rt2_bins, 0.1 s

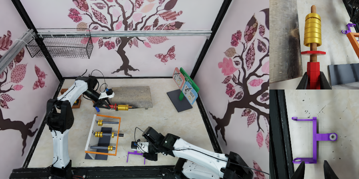R 103 -114 58, 6 42 -91, 99 -13 0, 34. L 370 101 133, -23 -70 -68, -97 13 20, 20. Camera -124 -51 889, 64 -2 -77, -2 -100 0

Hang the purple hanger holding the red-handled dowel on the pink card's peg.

0 130 131 126 130 127 128 163 128 128 128 128 128 128 255
